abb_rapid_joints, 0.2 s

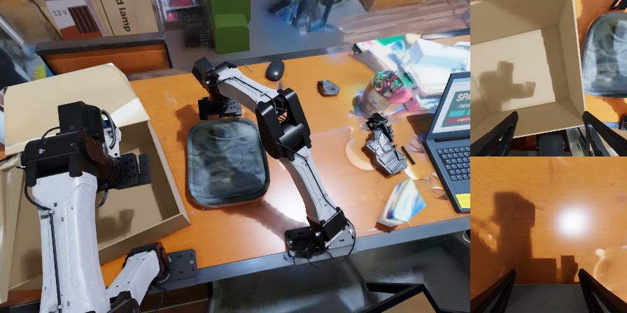R joints 27 140 120 -61 5 30, 462 -12 20, 18 -1 -98, -6 -100 0, 95. L joints 4 65 74 -87 0 2, 192 243 220, 22 1 -97, 4 -100 0, 94. Camera -60 32 783, 42 -8 -90, -18 -98 0
T_ROB_R: MoveAbsJ [27.1,140.2,120.0,-60.8,5.2,29.6], vmax, fine, tool0;
T_ROB_R: g_MoveTo 94.6;
T_ROB_L: MoveAbsJ [4.1,64.5,74.0,-86.8,0.3,1.6], vmax, fine, tool0;
T_ROB_L: g_MoveTo 94.3;

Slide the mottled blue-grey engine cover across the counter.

T_ROB_R: MoveAbsJ [28.9,137.4,114.1,-68.9,0.8,30.5], vmax, fine, tool0;
T_ROB_L: MoveAbsJ [4.5,64.6,75.6,-88.0,1.1,4.6], vmax, fine, tool0;
T_ROB_L: g_MoveTo 94.6;
